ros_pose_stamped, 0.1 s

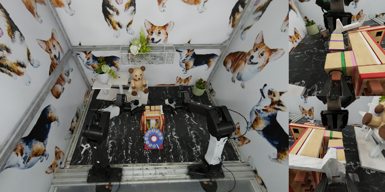R 387 -69 143, 5 97 -26, 98 -1 18, 26. L 386 66 142, 7 -96 -26, -98 -2 -19, 13. Camera -130 71 884, 65 -2 -76, -3 -100 0
right_pose: {position: {x: 0.3868, y: -0.0687, z: 0.1431}, orientation: {x: -0.523, y: -0.595, z: -0.480, w: 0.376}}
right_gripper: {position: 0.0259}
left_pose: {position: {x: 0.3856, y: 0.0664, z: 0.1422}, orientation: {x: 0.526, y: -0.596, z: 0.483, w: 0.368}}
left_gripper: {position: 0.0127}

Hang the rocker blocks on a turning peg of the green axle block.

right_pose: {position: {x: 0.3797, y: -0.0555, z: 0.1459}, orientation: {x: -0.507, y: -0.598, z: -0.477, w: 0.397}}
right_gripper: {position: 0.0000}
left_pose: {position: {x: 0.3799, y: 0.0587, z: 0.1480}, orientation: {x: 0.508, y: -0.603, z: 0.486, w: 0.376}}
left_gripper: {position: 0.0000}
